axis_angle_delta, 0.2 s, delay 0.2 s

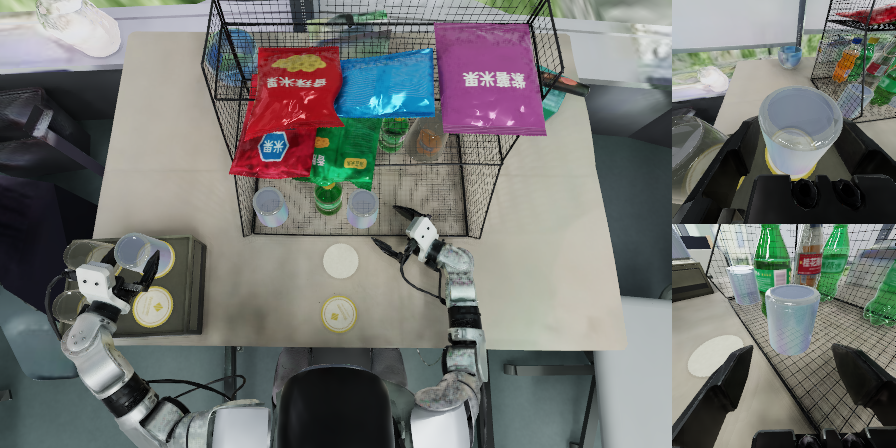R 348 -113 47, 57 78 -26, 80 -60 -2, 81. L 279 366 161, 93 -20 -32, -21 -98 1, 67. Camera 136 -3 843, 26 0 -96, -3 -100 -1

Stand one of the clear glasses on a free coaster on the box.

right position: 0.7 0.9 -0.3; rotation: 0.37 -0.64 -0.67 0.1; gripper: 8.2
left position: 0.0 0.2 -0.4; rotation: 0.46 0.87 0.18 0.2; gripper: 5.6
